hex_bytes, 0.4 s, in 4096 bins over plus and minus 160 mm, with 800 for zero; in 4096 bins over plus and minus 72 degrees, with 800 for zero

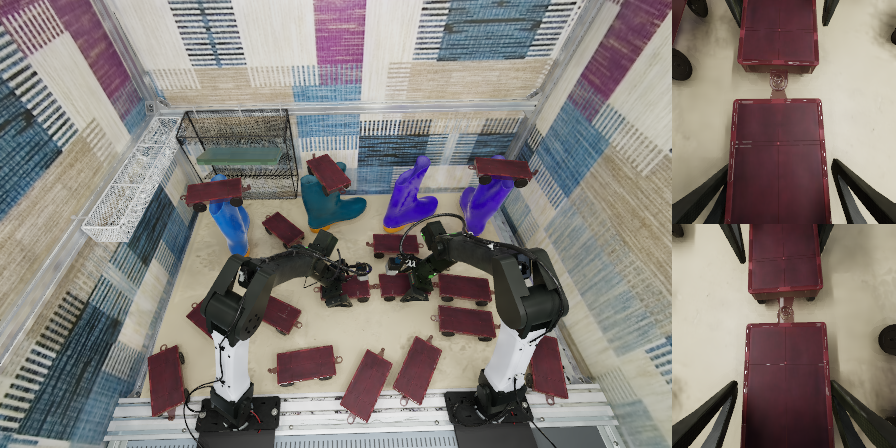R 188 839 438, -56 82 -6, -3 5 100, 92. L 23 849 429, 57 82 0, 3 -3 -100, 92. Camera 879, -1 78 63, 100 2 0

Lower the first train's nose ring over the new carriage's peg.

8777F77518008008000028D17F66D5827815810001
